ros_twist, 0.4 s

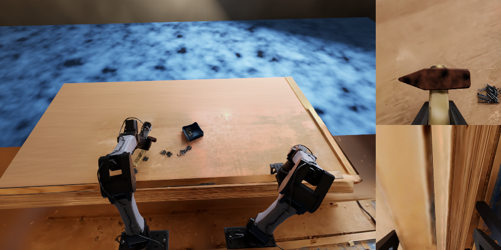R 234 -429 15, -5 3 -100, -100 0 5, 88. L 466 254 57, 45 -21 -87, -36 -93 4, 22. Camera -68 36 888, 62 -2 -78, -4 -100 -1

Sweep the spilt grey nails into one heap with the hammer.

right_twist: {linear: {x: 0.000, y: 0.000, z: 0.000}, angular: {x: 0.00, y: 0.00, z: 0.00}}
right_gripper: {position: 0.088}
left_twist: {linear: {x: 0.049, y: 0.048, z: -0.076}, angular: {x: 0.01, y: -0.02, z: -0.04}}
left_gripper: {position: 0.009}
